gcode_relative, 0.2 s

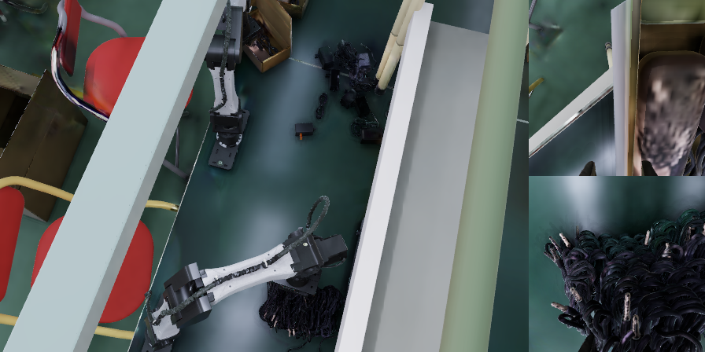R 299 -103 138, 5 -19 -98, 100 -4 6, 28. L -42 591 41, 8 7 -99, 62 77 11, 30. Camera 277 -299 1392, -10 34 -94, 96 28 0

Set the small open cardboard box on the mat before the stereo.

T1 G91 G1 X0.0 Y0.0 Z0.0 A0.0 B0.0 C0.0 S0.0
T2 G91 G1 X-0.9 Y0.0 Z-0.6 A0.0 B-0.1 C0.5 S0.9
